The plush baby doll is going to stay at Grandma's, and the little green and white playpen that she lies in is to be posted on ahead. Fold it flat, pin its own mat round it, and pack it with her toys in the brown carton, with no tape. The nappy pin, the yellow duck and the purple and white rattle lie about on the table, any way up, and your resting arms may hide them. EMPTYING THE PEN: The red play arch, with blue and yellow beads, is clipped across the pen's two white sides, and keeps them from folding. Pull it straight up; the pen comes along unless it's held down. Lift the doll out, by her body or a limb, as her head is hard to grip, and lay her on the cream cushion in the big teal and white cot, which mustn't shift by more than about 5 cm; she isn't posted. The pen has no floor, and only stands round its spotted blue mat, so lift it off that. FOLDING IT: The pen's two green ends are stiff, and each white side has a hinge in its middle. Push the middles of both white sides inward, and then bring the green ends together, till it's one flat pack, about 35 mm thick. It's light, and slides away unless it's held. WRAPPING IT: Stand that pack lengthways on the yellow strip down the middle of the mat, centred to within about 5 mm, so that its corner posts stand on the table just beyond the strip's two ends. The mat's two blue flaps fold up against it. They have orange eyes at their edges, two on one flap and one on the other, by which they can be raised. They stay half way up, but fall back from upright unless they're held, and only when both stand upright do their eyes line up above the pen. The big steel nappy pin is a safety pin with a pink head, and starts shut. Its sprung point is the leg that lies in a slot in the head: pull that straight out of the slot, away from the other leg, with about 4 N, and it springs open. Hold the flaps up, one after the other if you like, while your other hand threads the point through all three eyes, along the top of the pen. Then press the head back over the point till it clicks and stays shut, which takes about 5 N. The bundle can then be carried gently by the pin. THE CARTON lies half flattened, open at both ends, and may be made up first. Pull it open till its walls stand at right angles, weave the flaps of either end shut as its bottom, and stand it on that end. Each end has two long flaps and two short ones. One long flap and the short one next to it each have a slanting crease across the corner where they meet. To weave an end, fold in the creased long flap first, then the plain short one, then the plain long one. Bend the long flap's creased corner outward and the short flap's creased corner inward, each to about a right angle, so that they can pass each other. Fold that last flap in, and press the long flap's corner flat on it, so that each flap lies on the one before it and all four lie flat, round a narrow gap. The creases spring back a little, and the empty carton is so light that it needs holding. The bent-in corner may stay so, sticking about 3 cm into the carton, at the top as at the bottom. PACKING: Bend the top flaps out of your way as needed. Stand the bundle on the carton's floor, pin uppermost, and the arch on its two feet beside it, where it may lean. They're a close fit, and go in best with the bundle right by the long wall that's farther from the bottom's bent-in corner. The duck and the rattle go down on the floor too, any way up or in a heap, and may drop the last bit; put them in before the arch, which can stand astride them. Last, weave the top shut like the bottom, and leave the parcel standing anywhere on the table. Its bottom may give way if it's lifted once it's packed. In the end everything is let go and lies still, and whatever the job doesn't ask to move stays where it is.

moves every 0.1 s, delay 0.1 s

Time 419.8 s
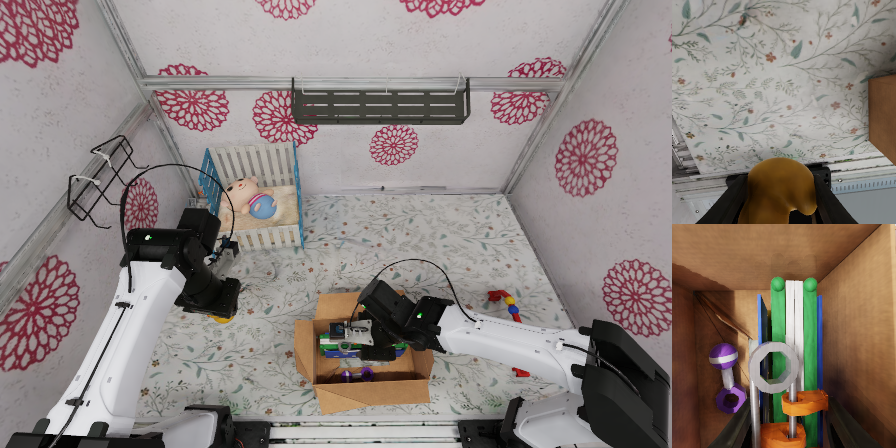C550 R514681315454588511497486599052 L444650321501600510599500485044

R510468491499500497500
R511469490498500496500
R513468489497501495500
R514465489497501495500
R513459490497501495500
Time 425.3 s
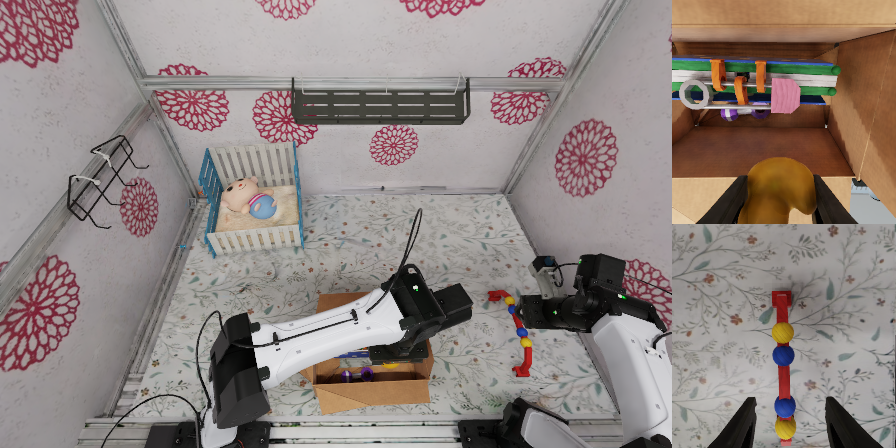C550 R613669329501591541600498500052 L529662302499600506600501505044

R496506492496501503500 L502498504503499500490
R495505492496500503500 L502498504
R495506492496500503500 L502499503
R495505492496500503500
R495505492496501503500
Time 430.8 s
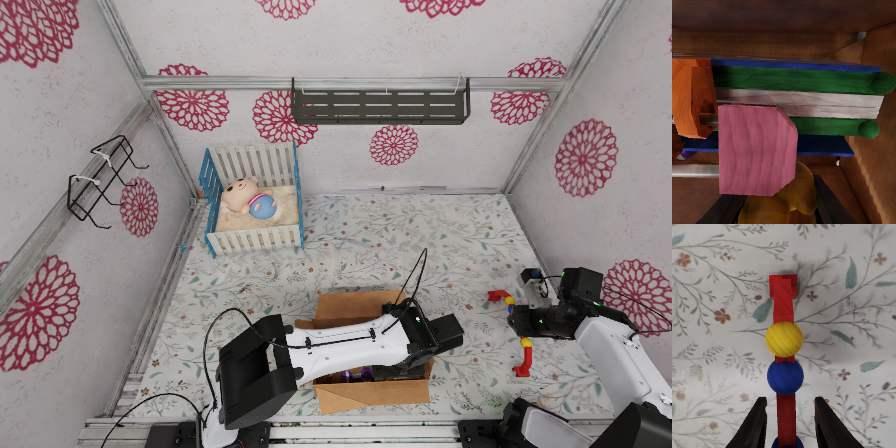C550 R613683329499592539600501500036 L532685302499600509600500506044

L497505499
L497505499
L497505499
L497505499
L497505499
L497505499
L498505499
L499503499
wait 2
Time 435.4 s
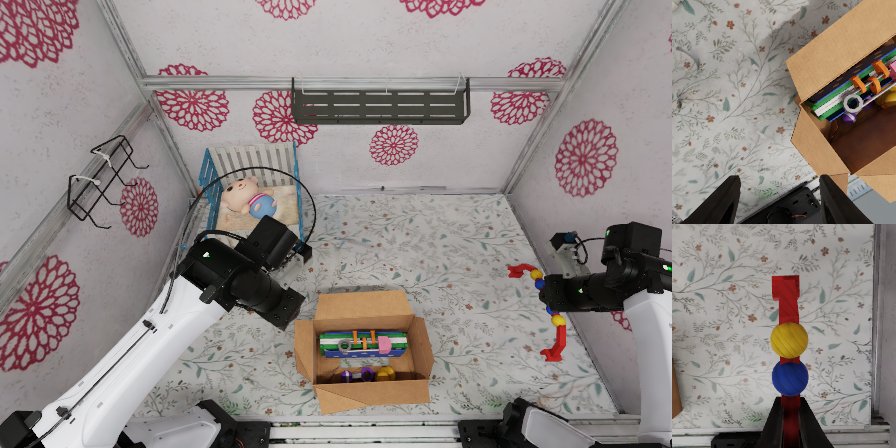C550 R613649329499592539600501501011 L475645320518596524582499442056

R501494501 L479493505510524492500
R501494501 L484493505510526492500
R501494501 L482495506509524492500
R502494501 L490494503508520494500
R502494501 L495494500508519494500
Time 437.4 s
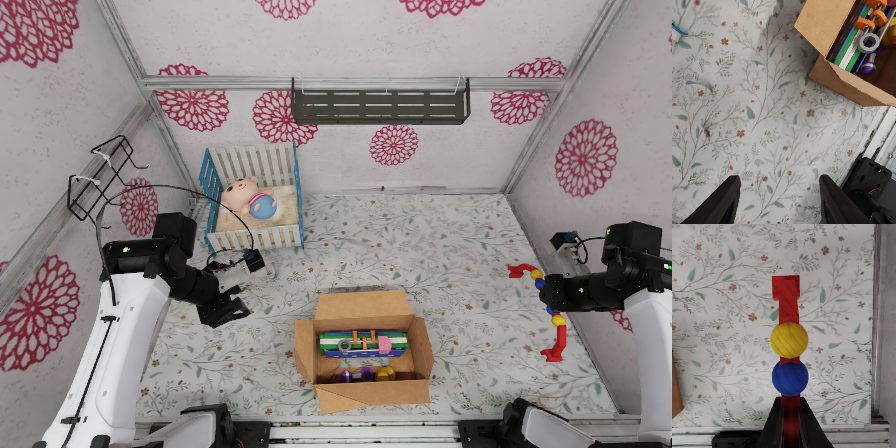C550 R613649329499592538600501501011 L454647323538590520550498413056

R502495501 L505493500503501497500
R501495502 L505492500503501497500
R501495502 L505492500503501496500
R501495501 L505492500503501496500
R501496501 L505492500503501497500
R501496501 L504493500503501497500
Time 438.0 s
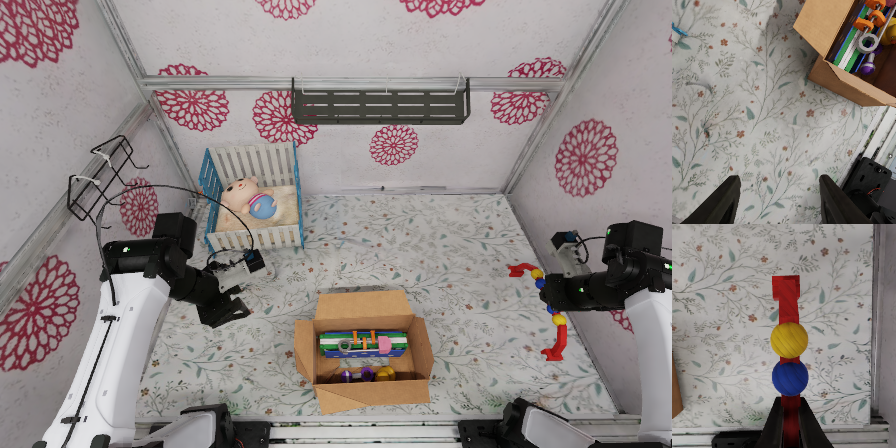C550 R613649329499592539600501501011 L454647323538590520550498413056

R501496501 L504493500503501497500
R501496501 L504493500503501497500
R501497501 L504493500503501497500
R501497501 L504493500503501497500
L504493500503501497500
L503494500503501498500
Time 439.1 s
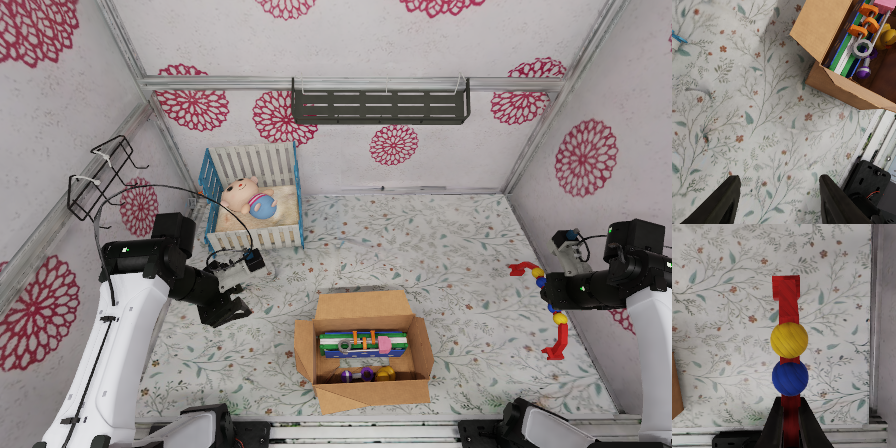C550 R613648329499592539600501501011 L455646323541589520549498413056

L500495500
R487493498500492499490 L500495500
R474486496500484499490 L500495500
R464480494500476500490 L501495500
R459478491500473500490 L501495500
R458478488499472500490 L501496500
R457480487498472500490 L501496500
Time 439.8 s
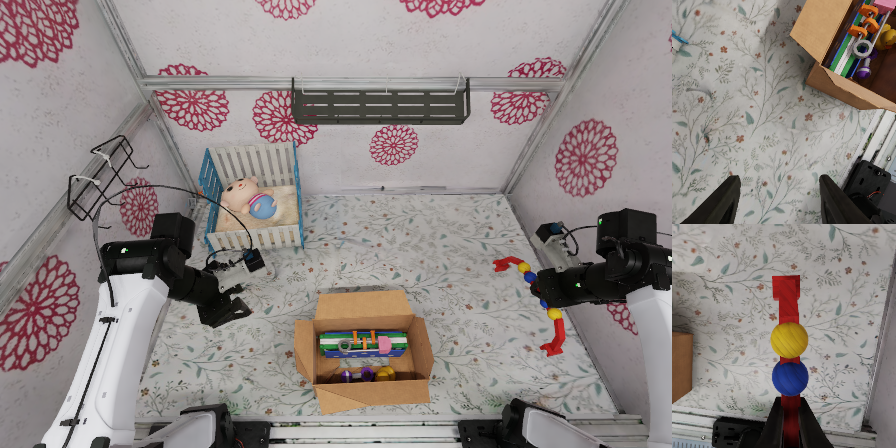C550 R603641329491592539598500522011 L455646323541589521548498413056

R456484485498472501490 L501497500
R456488485497472501490 L501497501
R455494483496472501490 L501497501
R454495483497473500490 L501497500
R468499486498481500490 L501497501
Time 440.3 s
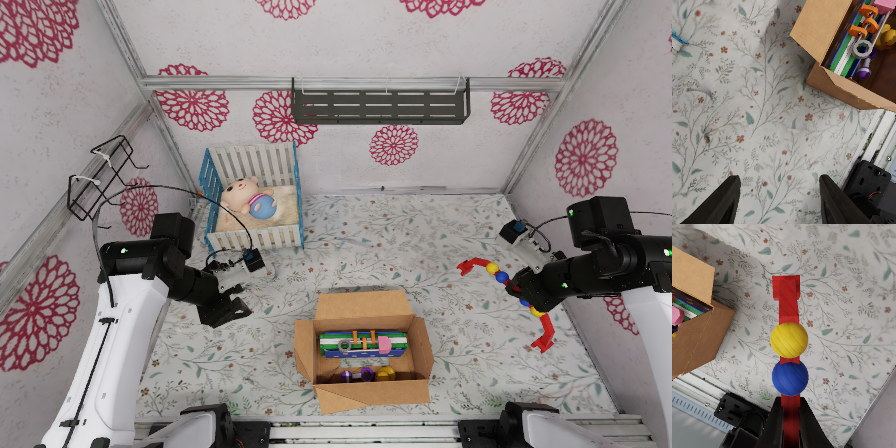C550 R585634325478592533583500556011 L455646323541589521548498413056

R469500487498482500490 L501497501
R467500487498481500490 L501497501
R471500489499484500490 L501497500
R469500488499482500490 L501497501
R467500488499481500490 L501497501
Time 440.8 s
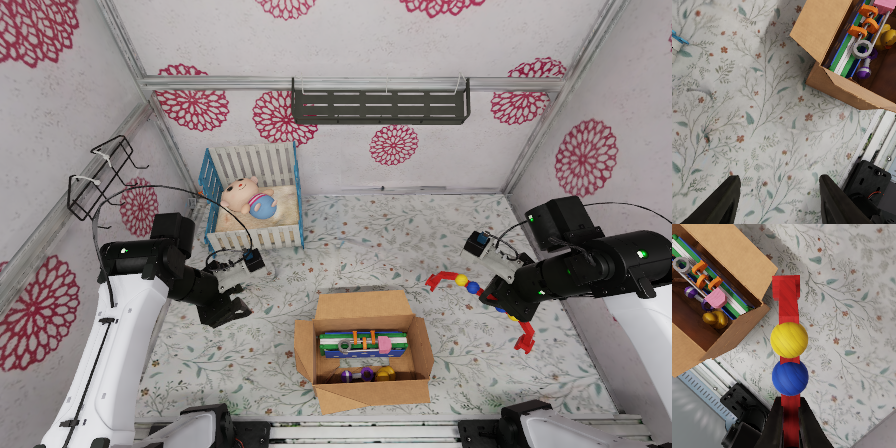C550 R572633320470592525566501575012 L455646323541589521548498413056

R471500490499484500490 L500497501
R468500490500483500490 L501497501
R466500489500482500490 L501497501
R471499491500484501490 L500498500
R469499492500484501490 L500498500
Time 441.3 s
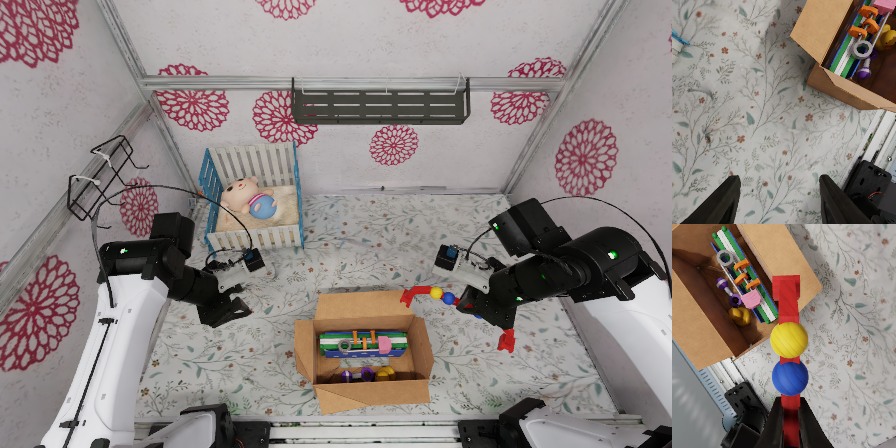C550 R558633315466593516545502589012 L455645323541589521548499413056

R465499492501482501490 L501498500
R469498492501483501490 L500498500
R466499492501484501490 L500498500
R464500492501485501490 L500498500
R471500493501488501490 L500498500
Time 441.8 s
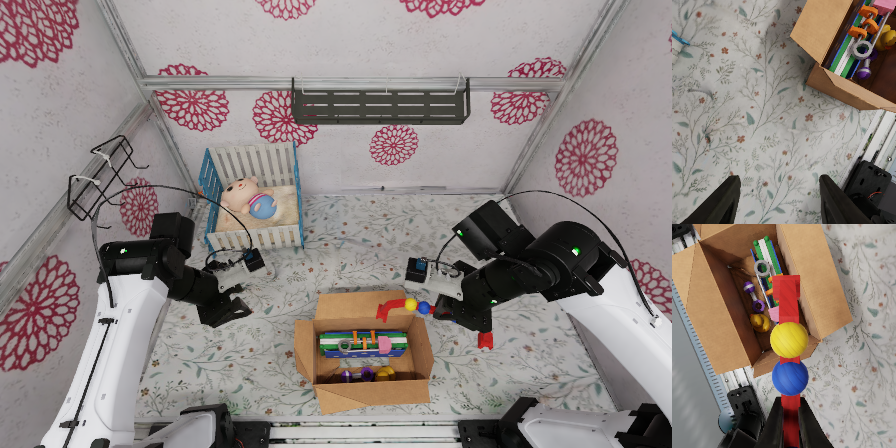C550 R547633312463593507526502597012 L455645323541589521548499413056

R470502494501491501490 L500498500
R468502494501493501490
R460502491501492502490
R457504492501493501490
R458505494501494501490
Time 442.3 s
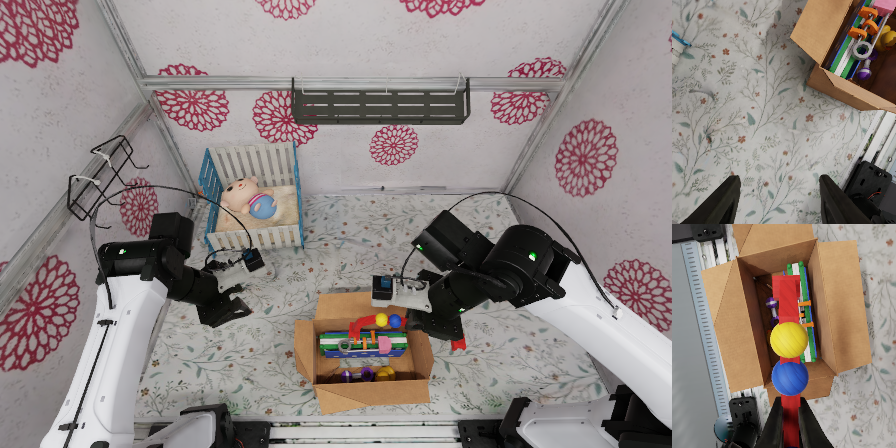C550 R535633307462593501511503599012 L455645323541588522548499413056

R458504494502495501490
R462505496502496501490
R467506497502497501490
R480511500
R489515502
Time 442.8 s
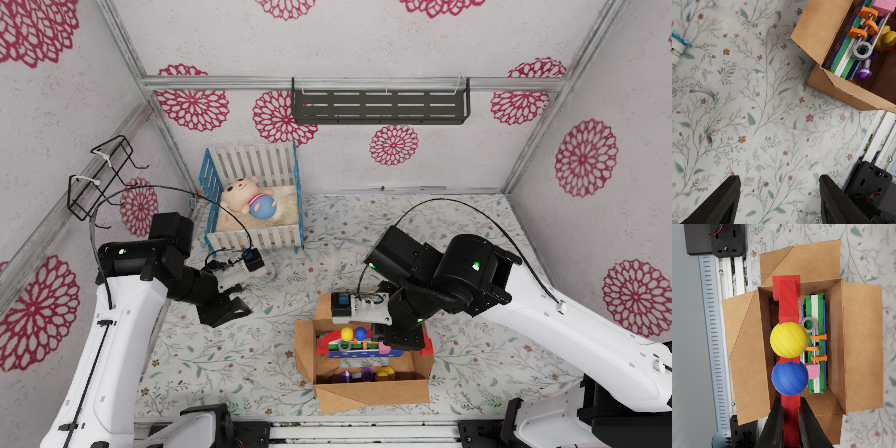C550 R518636303462592497500504600012 L455645323541588522548499413056

R496519503
R500523503
R501520502503501501490
R501515502504501502490
R500511502504501503490
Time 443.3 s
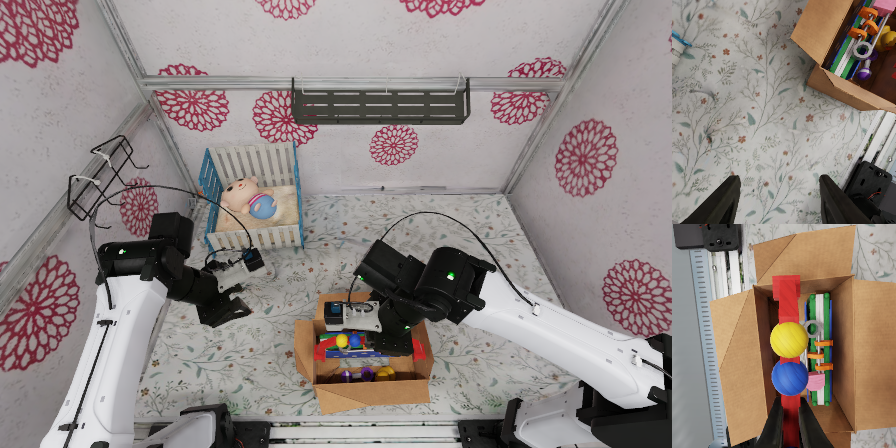C550 R517645303464593496500505600012 L455645323541588522548499413056

R499506502503500503490
R500506502503500503490
R500506501503500502490
R502508500
R502508501
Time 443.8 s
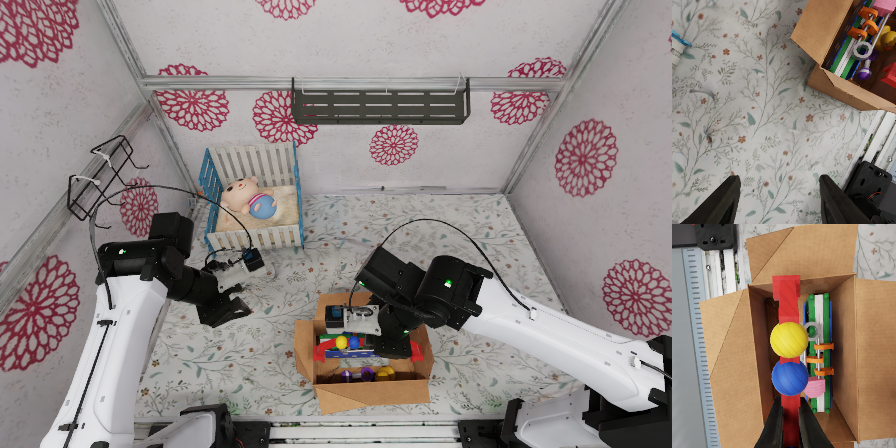C550 R517648303463593497500504600012 L455645323541588522548499413056

R502508501
R502506501
R502503501
R502500501
R502499500
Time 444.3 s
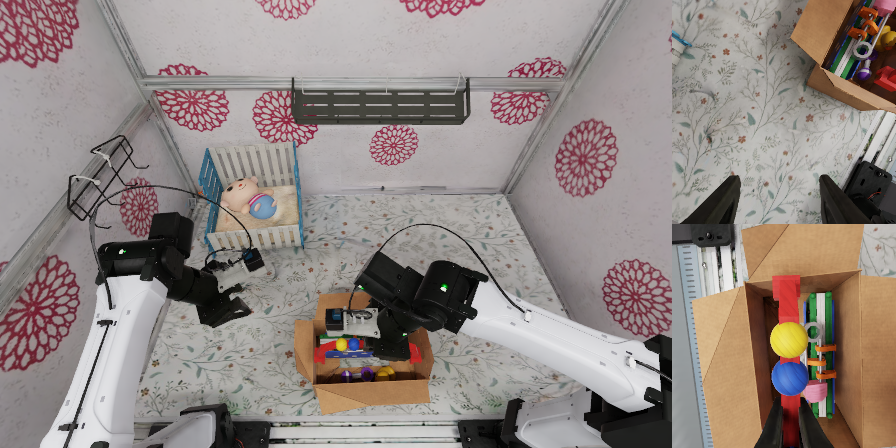C550 R517651303463593497500504600012 L455645323541588522548499413056

R503500500
R503500500
R503500500
R503500500
R504500500
R504500500
R503500499
R503500500
R504500500
R503500500
R503500500
R504500500
R504500500
R503500500
R503500500
R504500500
R504500500
R503500500
R503500500
R504500500
R504500500
R504500500
R504504499
R505508499501501500490
R505511499500500499490
R503511500
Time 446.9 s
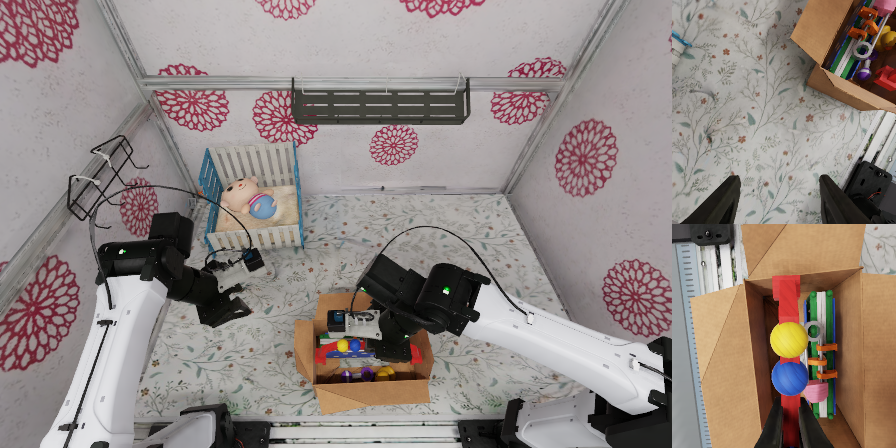C550 R517652303463593497500503600012 L455645323541588522548499413056

R502513500
R502515499500500500490
R501518499
R500519500
R499521501
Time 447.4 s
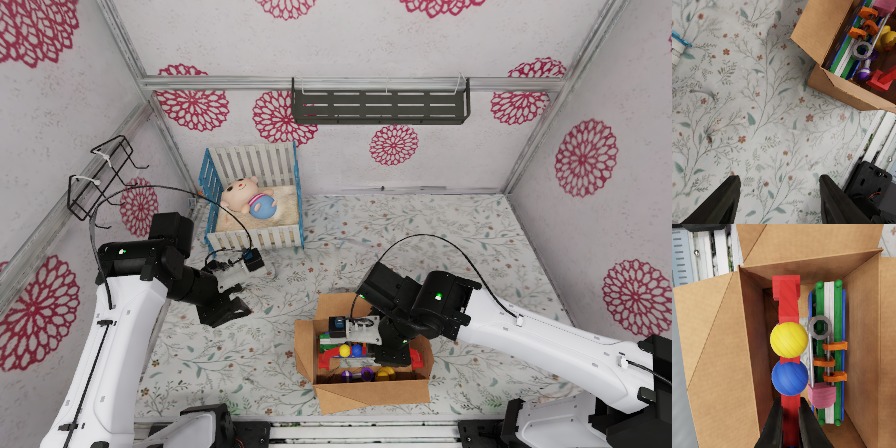C550 R518658302465594496500505600012 L455645323541588522548499413056

R498522501503500502490
R497520502503500503490
R497519503504500503490
R496516504505500503490
R496515504506500503490
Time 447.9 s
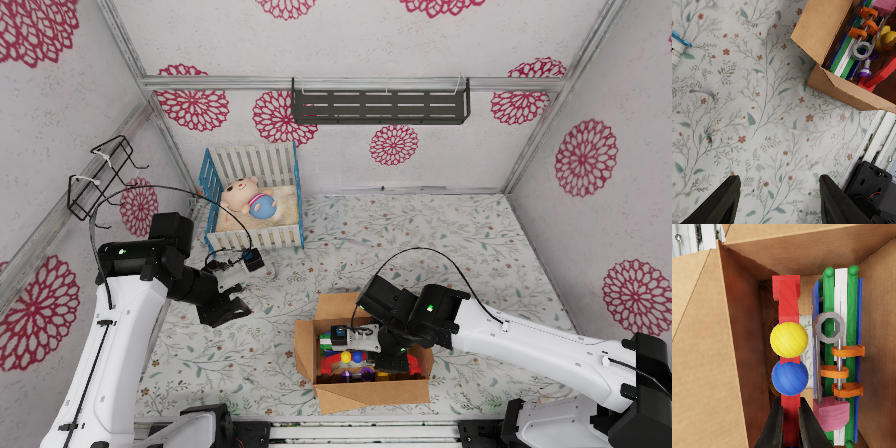C550 R519668302465594496501504600012 L455645323541588522548499413056

R496514504506500502490
R496514504505500502490
R497513503504500502490
R498513503504500502490
R499514502503500501490
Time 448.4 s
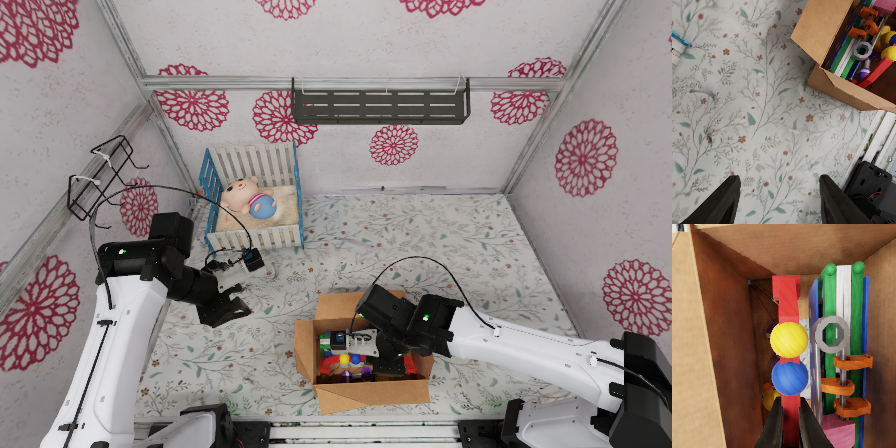C550 R518674303464593500500501600012 L455645323541588522548499413056

R499513501
R498512501
R498512500
R499512500
R500513500502500499490
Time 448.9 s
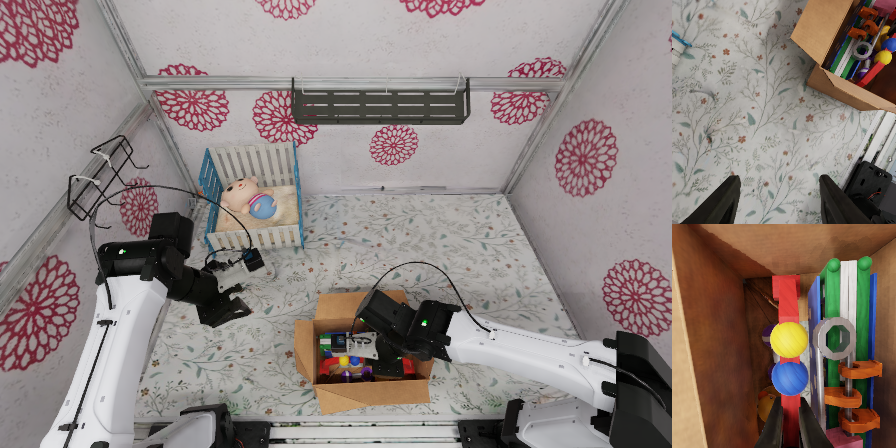C550 R518677303463593501500499600012 L455645323541588522548499413056

R500514500
R500515500
R501512500
R501511500
R501509500
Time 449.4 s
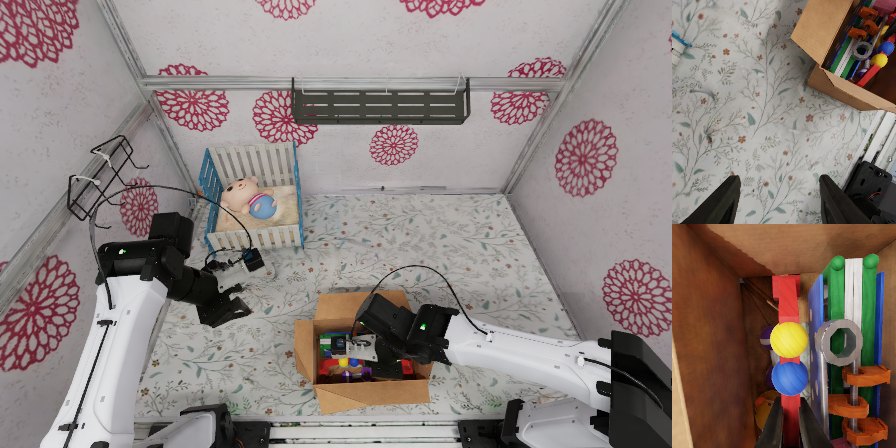C550 R518679303462592502500497600012 L455645323541588522548499413056

R501509499
R502509499
R502509499
R502509499
R502509499
R502509499
R502509499
R502509499
R502508499
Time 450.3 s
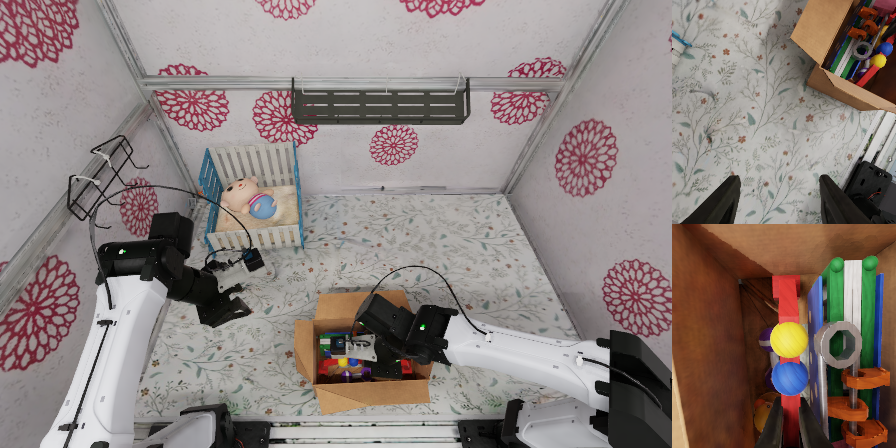C550 R517680304462592503500497600012 L455645323541588522548499413056

R502505499
R502503499
R502503499
R503503499
R503503499
R503503499
R503503499
R503503499
R503503499
R503503499
R502503499
R502503499500500499514
R502503499500500499512
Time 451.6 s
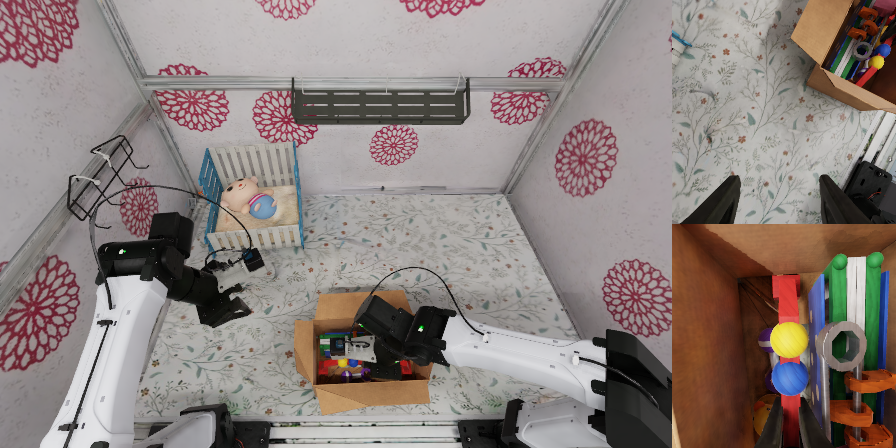C550 R517681304462593503500497600012 L455645323541588522548499413056

R502503499500500499510
hold
R500492499
R500485498
R500478498
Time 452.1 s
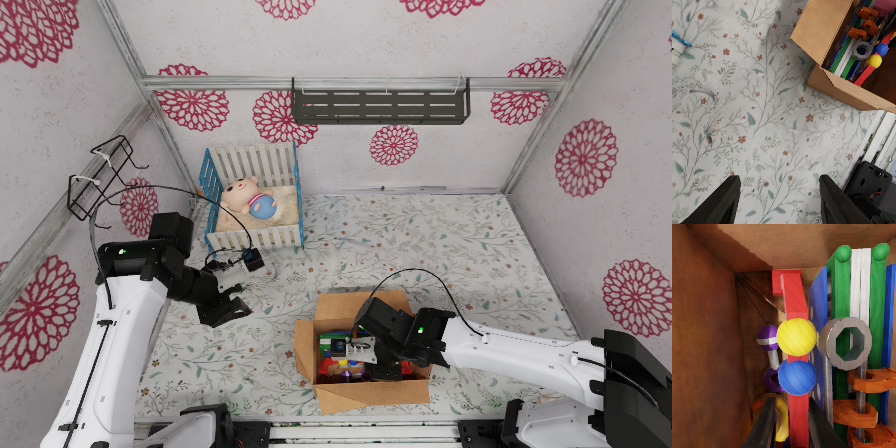C550 R518682304463593504500496600023 L455645323541588522548499413056

R500472498
R498463498
R498456498
R499446496500500503500
R501439495500500504500
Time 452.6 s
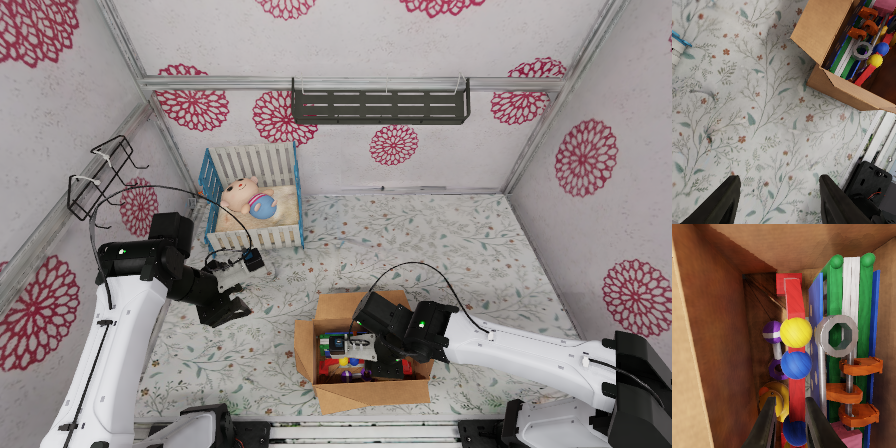C550 R518675303466594503500497600023 L455645323541588522548499413056

R505442490501503504500
R509448484500506504500
R514461475500512506500
R515468471501519508500
R516474468502524511500
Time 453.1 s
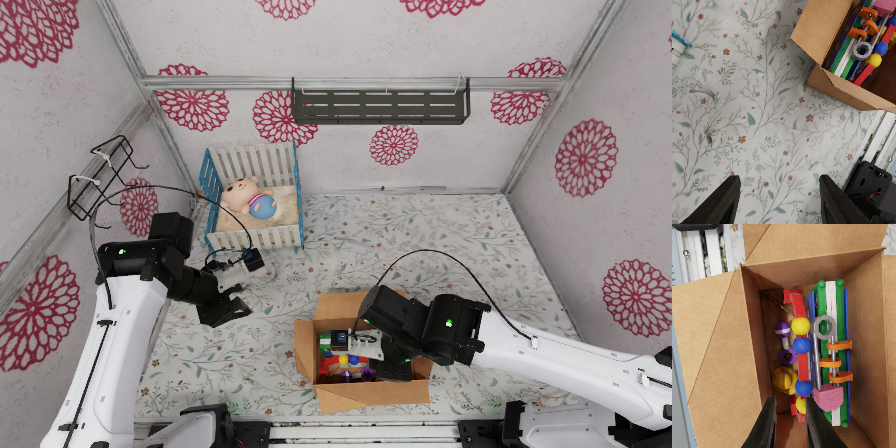C550 R519660299463593505504496600023 L455645323541588522548499413056

R516479468501527511500
R515482473501530512500
R513481476501532513500
R513487479502532513500
R513491481502531513500
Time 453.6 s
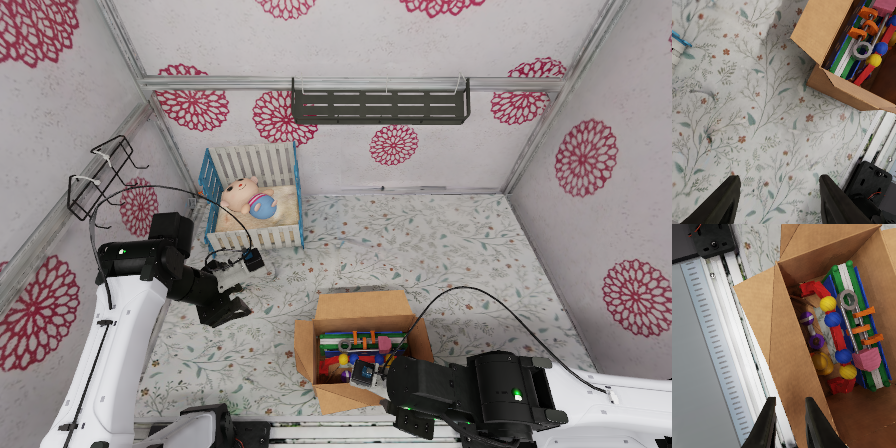C550 R524654283455588517527495596023 L455645323541588522548499413056

R513500484502528511500
R512506486502525510500
R510509491502522510500
R508509495501520510500
R503508504501515509500
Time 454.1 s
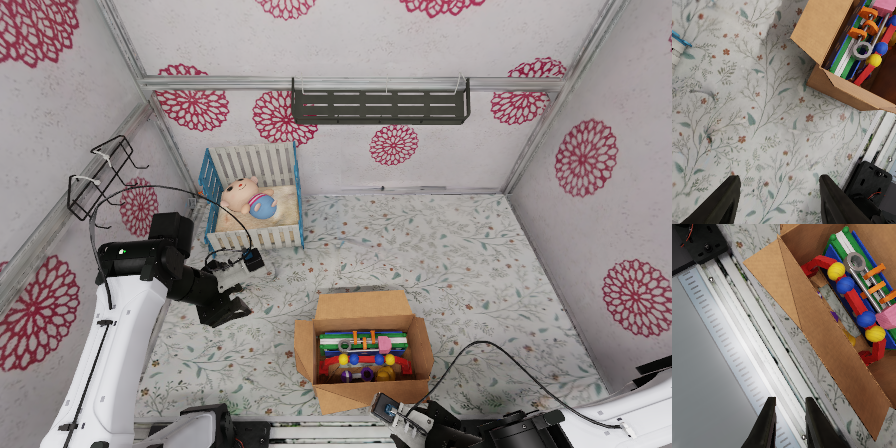C550 R529659270455584531550496587023 L455645323541588522548499413056

R498507510501511508500
R495506512501507507500
R493503511501505507500
R493500510500504507500
R493495508500503507500
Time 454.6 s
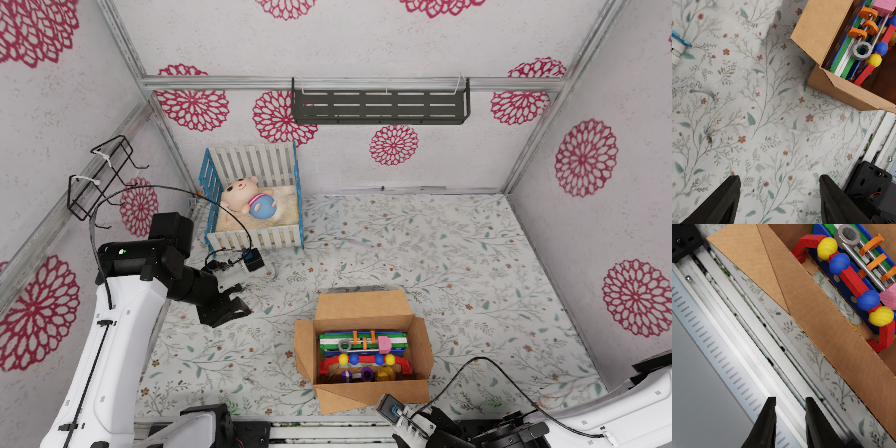C550 R531667271456583535558496581023 L455645323541588522548499413056

R493494507501502506500
R494495507501501506500
R495497508501501505500
R496498508501501505500
R495496507501500505500
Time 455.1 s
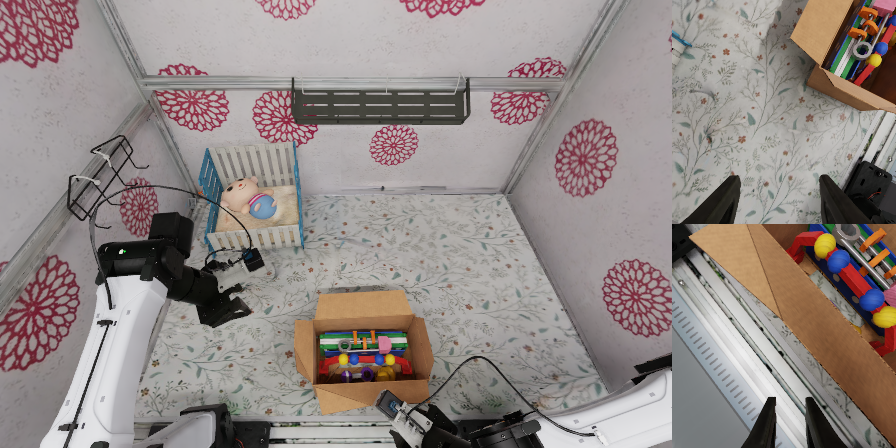C550 R530670273456582536560497580023 L455645323541588522548499413056

R495493505501500505500
R495491504501500505500
R495489503500500504500
R496490503501500504500
R496490503501500504500
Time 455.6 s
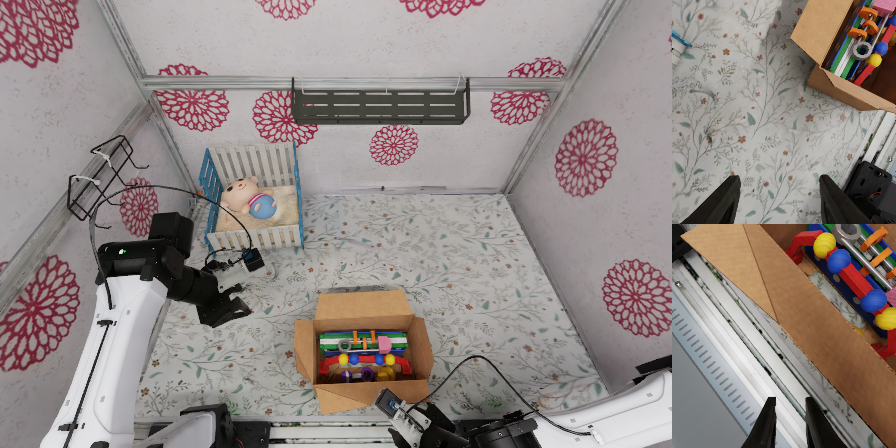C550 R530671273455582536560498580023 L455645323541588522548499413056

R496490503501500504500
R497490503501500504500
R497490503501499503500
R497490503501500503500
R497490503501500503500
R497490503501500504500
R497490503501500504500
R497490503501500504500
R497490503501500503500
R497490503501500504500
R497491503501500503500
R497491503501500503500
R497492503
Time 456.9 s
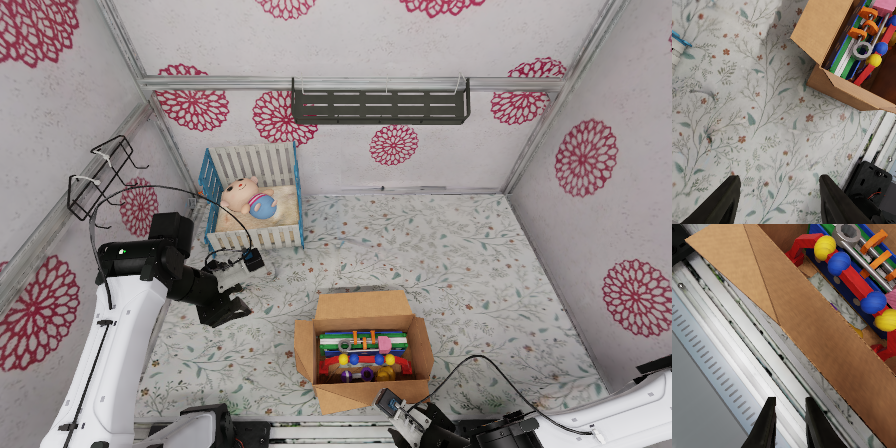C550 R530670273454581536560498580023 L455645323541588522548499413056

R497492503
R497492503
R497492503
R497492503
R497492503
R497493502
R497495501
R497495501
R497495501
R497496500500501502477
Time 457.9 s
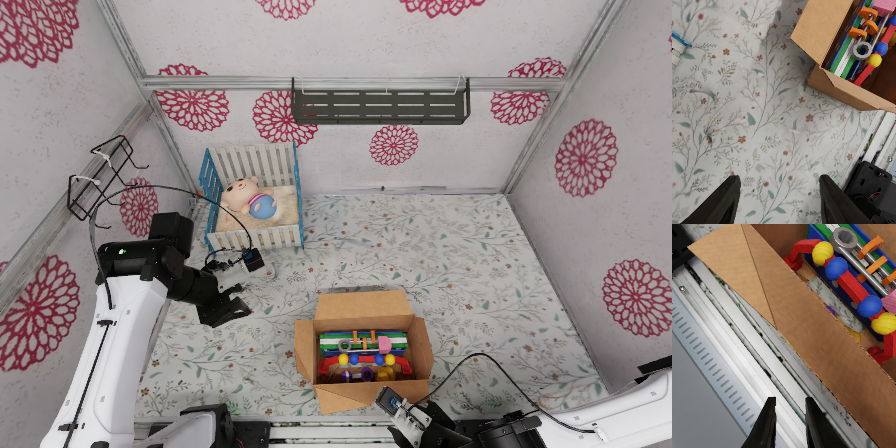C550 R529669274453581536559498580023 L455645323541588522548499413056

R496497500500501502477
R496497504500501502492
R496497507
R497498510
R498498510
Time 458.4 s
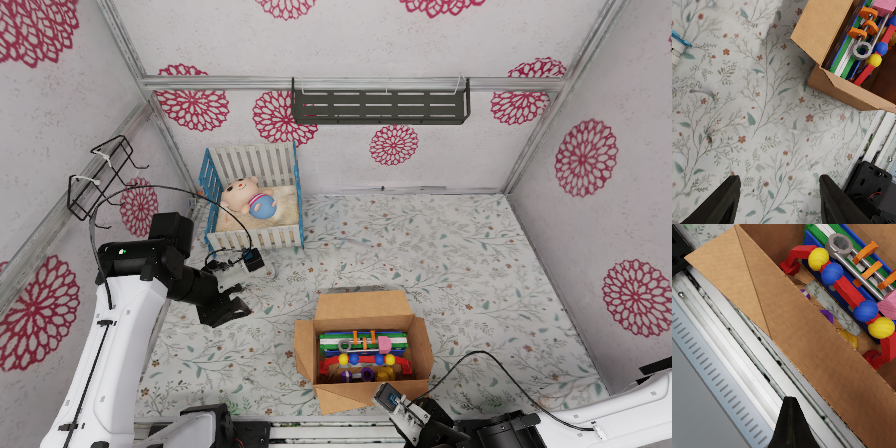C550 R529669276453580538561498579000 L455645323541588522548499413056

R498500509
R499502508
R500496509498498499500
R500489513498498498500
R500483516
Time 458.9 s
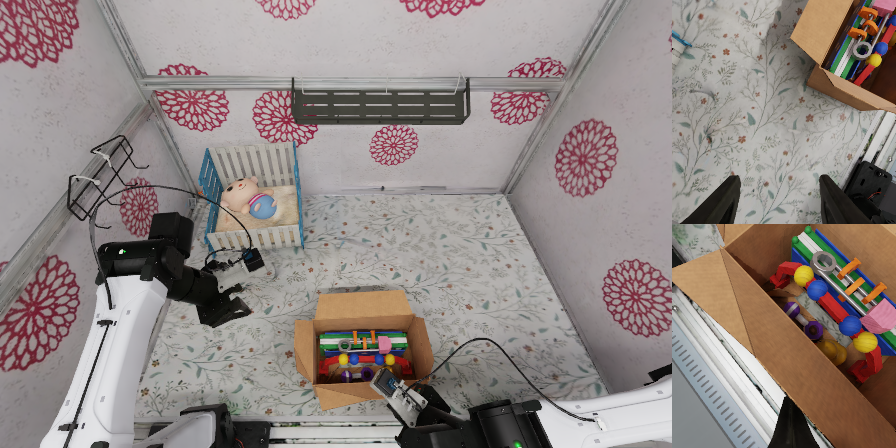C550 R528667281453579539562499578000 L455645323541588522548499413056

R499479518499497499500
R498483519499496499500
R498488521499496499500
R498495522499496499500
R496499522499495500500
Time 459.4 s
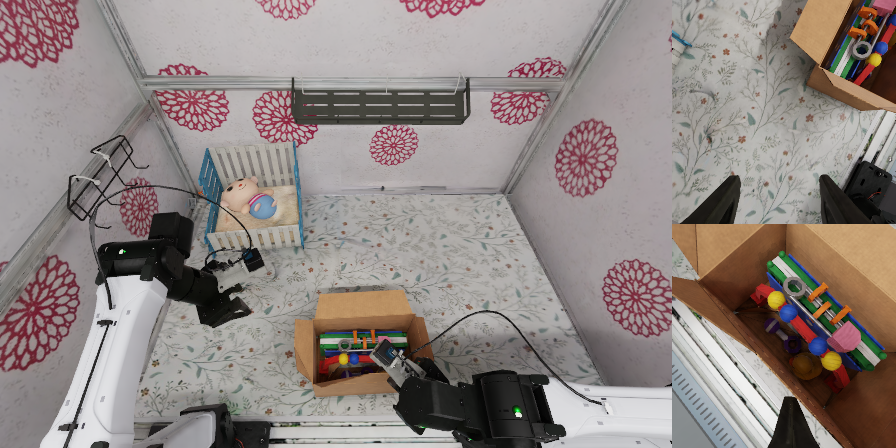C550 R529662291455580539564498577000 L455645323541588522548499413056

R493504521499495501500
R492509519499495502500
R492511512499495501500
R492516506499495500500
R493516503499496500500
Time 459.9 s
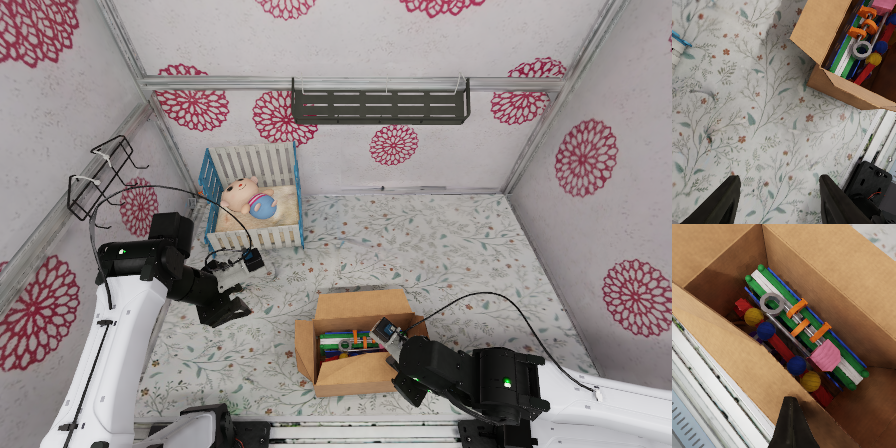C550 R529664300454580539563499578000 L455645323541588522548499413056

R494517503499497500500
R495514501498498500500
R495514500498498500500
R495514499497498500500
R496516499497498500500
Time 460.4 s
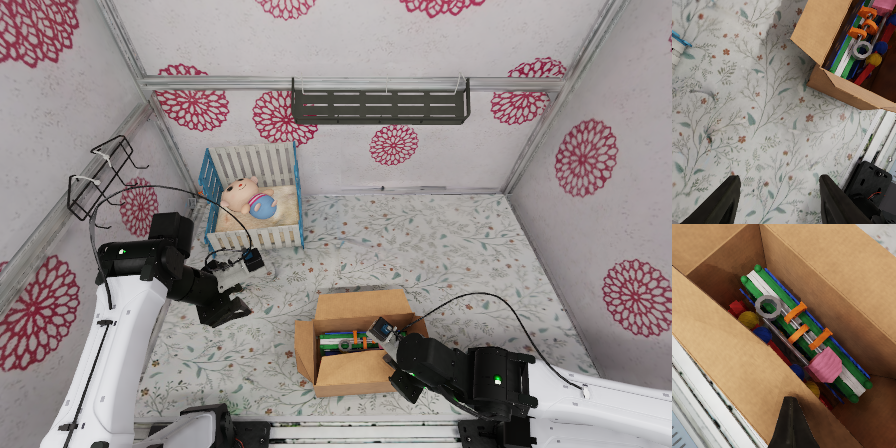C550 R528667302453579539562498578000 L455645323541588522548499413056

R497517499497498500500
R497516499497498499500
R497513498497498499500
R498511497497498499500
R499510496497498499500
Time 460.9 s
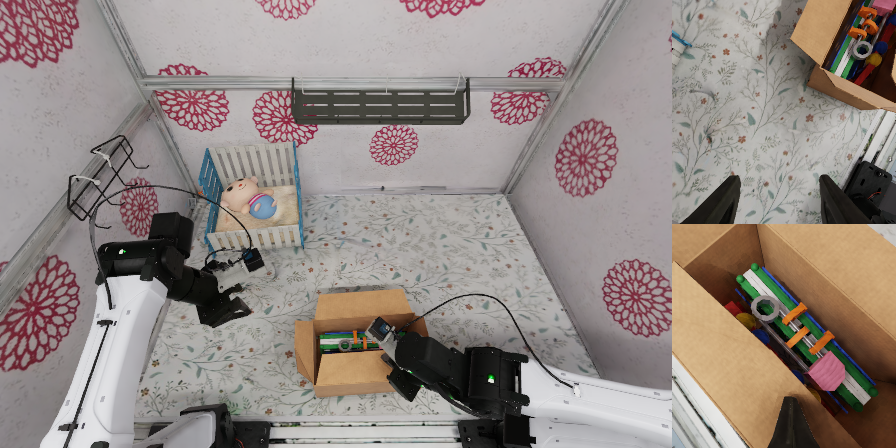C550 R527669303452579539562498578000 L455645323541588522548499413056

R499510495497498499500
R500509495497498498500
R500509495497498498500
R500509495497498498500
R500509495497498498500
R500509495496498498500
R500509495496498498500
R500509495497498498500
R500509495497498498500
R500509496497499498500
R500509495497498498500
R500508495497498499500
R500508495497498499500
R500508495497498499500
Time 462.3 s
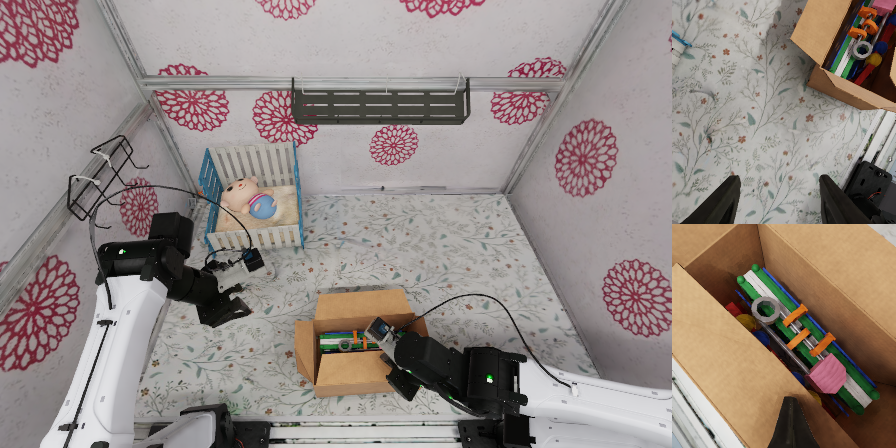C550 R527670303452578539562498579000 L455645323541588522548499413056

R501508495497499498500
R501508495497499498500
R501508495497499498500
R501508495496499498500
R501508495496499498500
R501508495496499498500
R501508495497499498500
R501508495497499498500
R501507496497499498500
R501507496497499499500
R501507496497499499500
R502494496497499499500 L501500500499500500460
R503480496497499498500 L500500500500500500460
R505468496497499499500 L500500500500500500462
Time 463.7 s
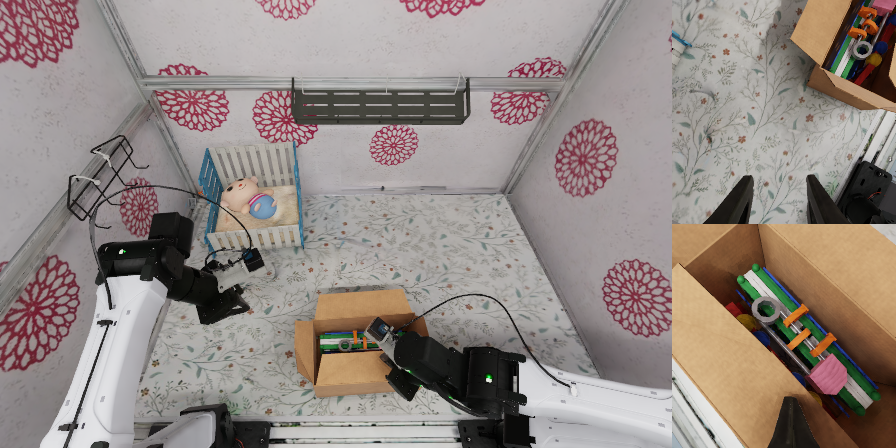C550 R527670303452579538561499579000 L455645323541588522548499413027

R505457497 L500500500500500500483
R514459498500496502500
R524464497501493502500
R535470496501489503500
R538472495502485504500
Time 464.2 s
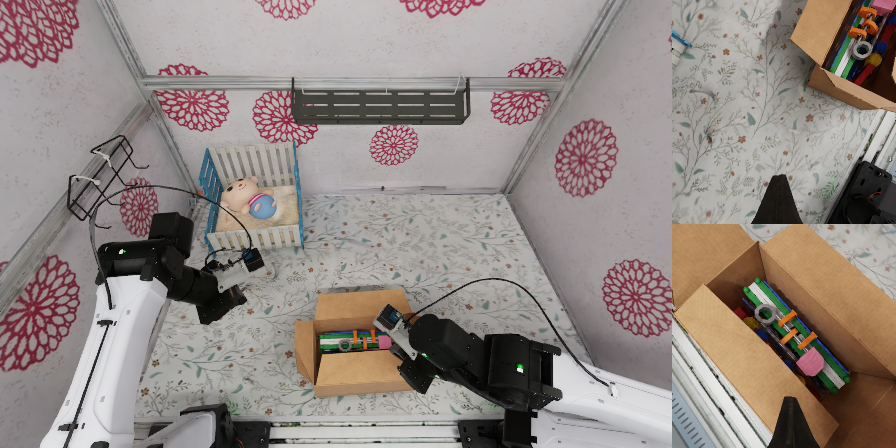C550 R532657304451579537560500580000 L455645323541588522548499413000

R526479493501486503500
R524483491502484503500
R524484489501482503500
R530487493502484504500
R530489491502483505500
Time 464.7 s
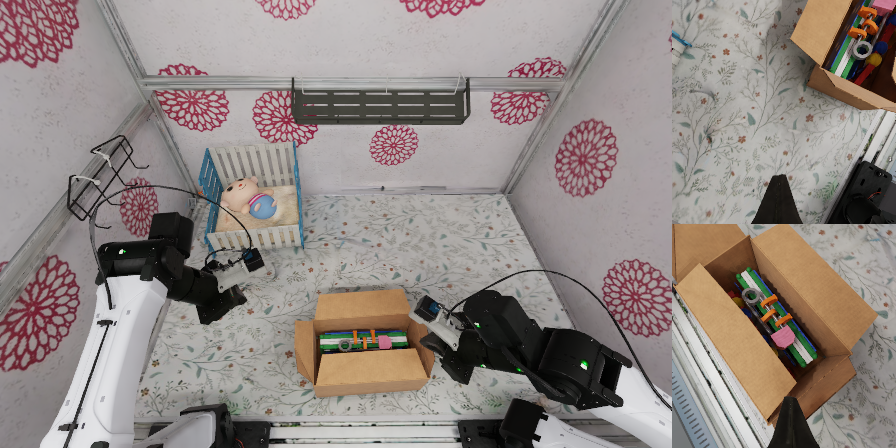C550 R546651306446577534554500584000 L455645323541588522548499413000

R526494488503482505500 L513501494494498501500
R524499488502481504500 L526502488488496501500
R516505487501481504500 L537502482482494502500
R510508486501482505500 L537503480479490502500
R498513485500483505500 L534504481478487503500
